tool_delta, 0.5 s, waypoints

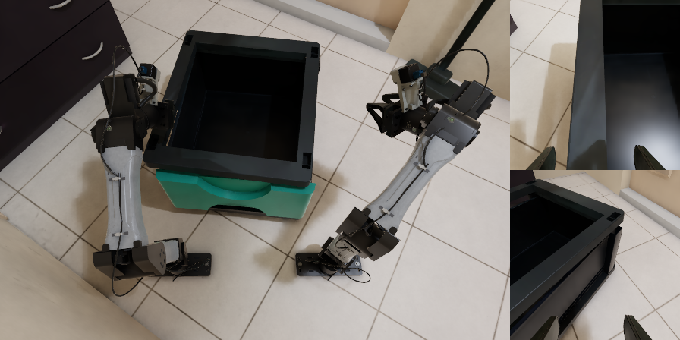R 295 582 481, -47 41 78, 86 1 51, 50. L -244 642 515, 11 64 76, 99 -1 -13, 61. Camera 994, 0 89 46, 100 0 0

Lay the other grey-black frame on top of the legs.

done
